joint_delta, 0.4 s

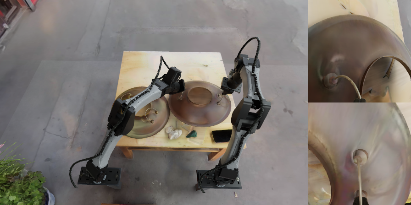R joints -11 126 124 -85 -8 8, 430 -361 148, 7 14 -99, -33 -93 -15, 3. L joints -40 139 123 -27 9 -46, 477 -138 131, 46 -59 -67, -13 -79 60, 2. Camera -124 1 935, 52 3 -85, 3 -100 -2

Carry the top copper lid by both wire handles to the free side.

R458532473601481434498 L469590572587434479498
